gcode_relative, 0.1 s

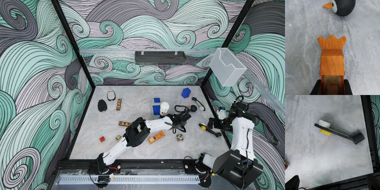R 191 -415 168, 24 -6 -97, -27 -96 0, 95. L 307 -236 56, 53 -43 -73, -63 -77 -1, 31. Camera -138 68 869, 66 -1 -75, 0 -100 0

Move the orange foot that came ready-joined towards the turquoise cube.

T1 G91 G1 X0.0 Y0.0 Z0.0 A0.0 B0.0 C0.0 S95.1
T2 G91 G1 X0.2 Y-0.4 Z-2.2 A0.0 B0.0 C0.0 S0.0
